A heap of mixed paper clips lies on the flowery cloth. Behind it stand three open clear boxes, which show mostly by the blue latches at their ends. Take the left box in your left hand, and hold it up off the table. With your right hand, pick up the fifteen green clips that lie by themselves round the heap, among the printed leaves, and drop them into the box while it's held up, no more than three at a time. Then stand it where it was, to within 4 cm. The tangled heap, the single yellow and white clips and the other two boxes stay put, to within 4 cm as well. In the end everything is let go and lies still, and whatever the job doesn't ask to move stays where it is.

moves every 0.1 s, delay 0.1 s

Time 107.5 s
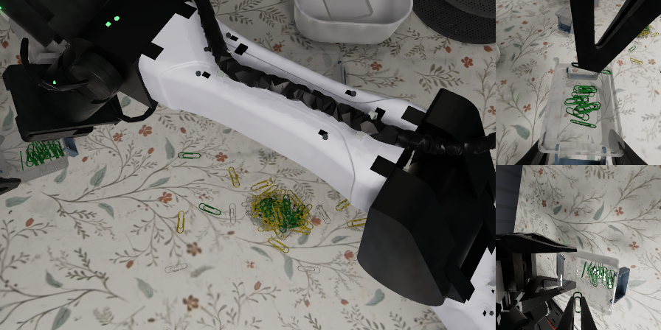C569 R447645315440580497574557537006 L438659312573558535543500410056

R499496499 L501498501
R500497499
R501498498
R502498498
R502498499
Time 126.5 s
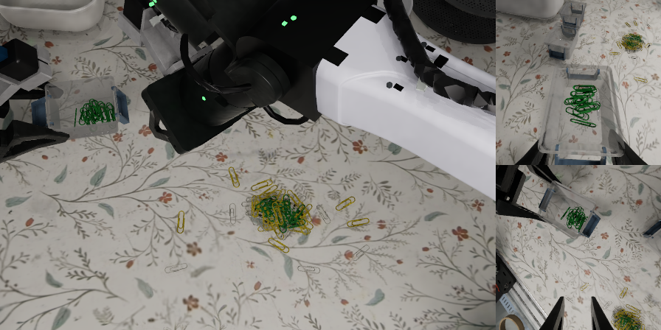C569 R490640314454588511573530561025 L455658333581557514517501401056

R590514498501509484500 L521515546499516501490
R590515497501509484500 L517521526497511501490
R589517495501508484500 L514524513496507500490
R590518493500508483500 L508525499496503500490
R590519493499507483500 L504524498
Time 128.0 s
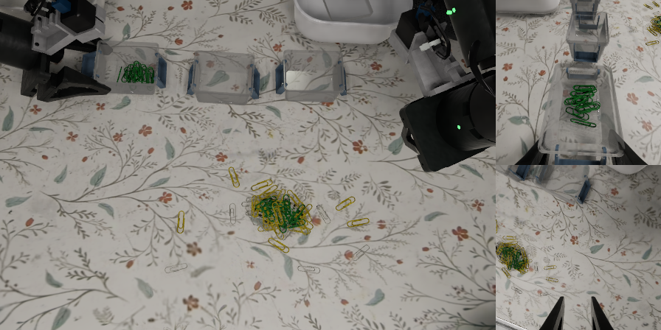C569 R550644315486595526591502541025 L462670348582558503503502400056

R506509492495500497500 L501508494
R503507494496500498500 L501505496
R501504497 L501502499
R500503499 L501502499
R500503500 L500502499
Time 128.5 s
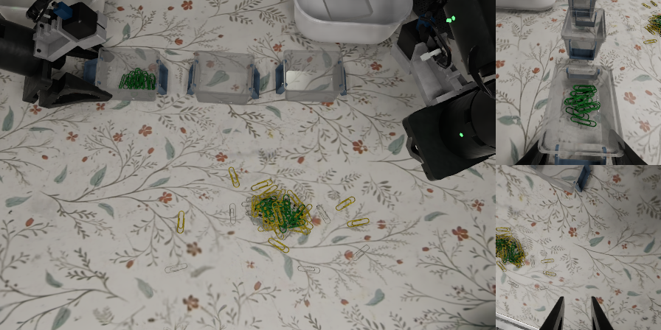C569 R552646312488597522591502541025 L462672347582557502503500400056

L500502499
L499502500
L499502500
hold
hold
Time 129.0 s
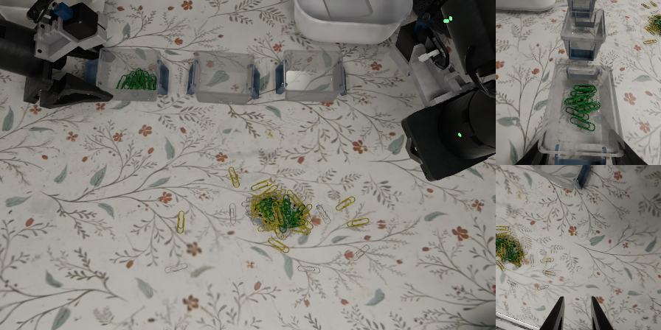C569 R552647312488597521591502541025 L463672347582557502502500400056

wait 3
L499501500500500501521
L499501500500500501521
L498501500500500501518
L498500501
L493494501
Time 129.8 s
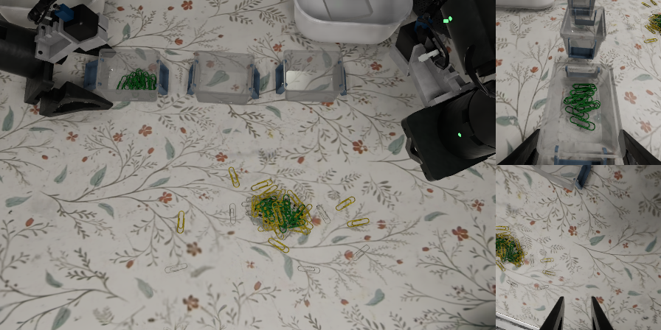C569 R552647312488597521591502541025 L462673346582557502502499400075

L488490500
L479479497
L471468496
L472463494
L479460490503501500500
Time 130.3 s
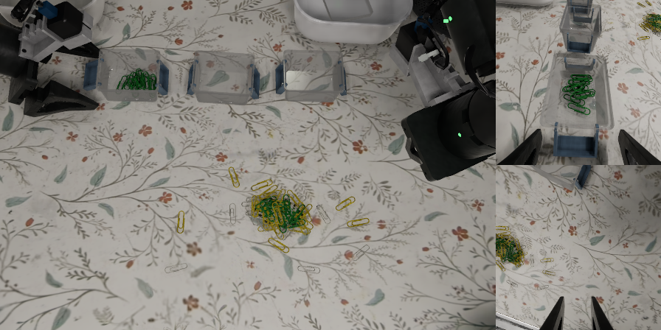C569 R552647312488597521591502541025 L457670345582558501503497400075

L489466490503502500500
L495474494503501500500
L497482497503501500500
L496485500503500500500
L496485500503500500500
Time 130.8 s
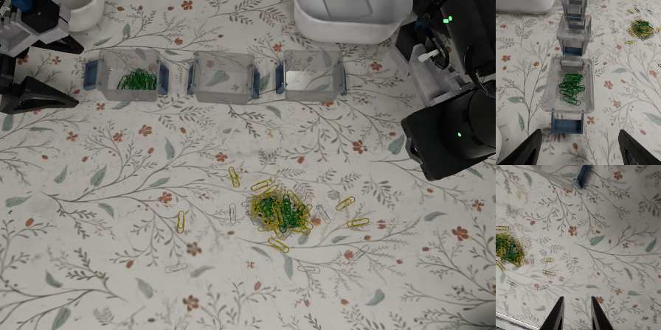C569 R552647312488597521591502541025 L454665343582557500502497400075

L496485501503500500500
L497486502503499500500
L498490502503500500500
L499495501
hold
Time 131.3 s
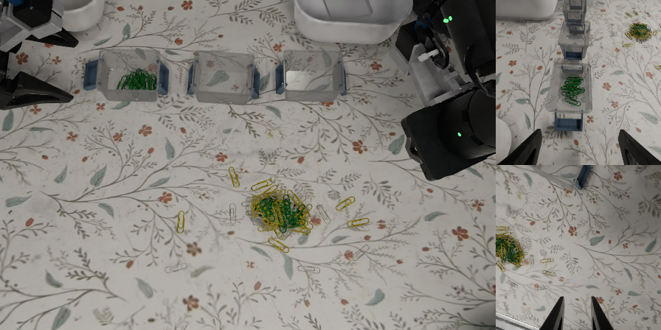C569 R552647312488597521591502541025 L453661343582557501502500400075

hold
hold
L501502501
hold
hold
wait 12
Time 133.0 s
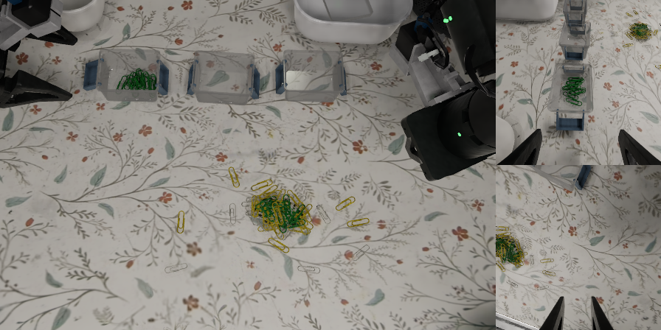C569 R552647312488597521591502541025 L453661343582557502502501400075

hold
hold
hold
hold
hold
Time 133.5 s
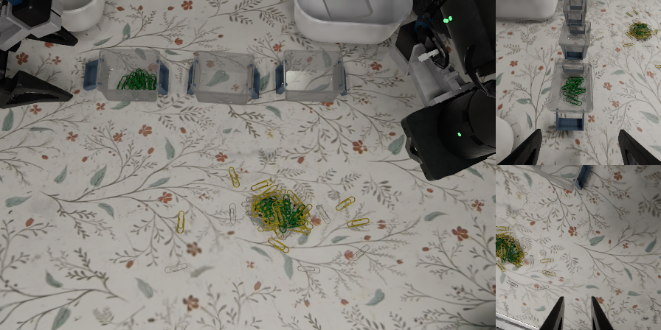C569 R552647312488597521591502541025 L453661343582557502502500400075

done
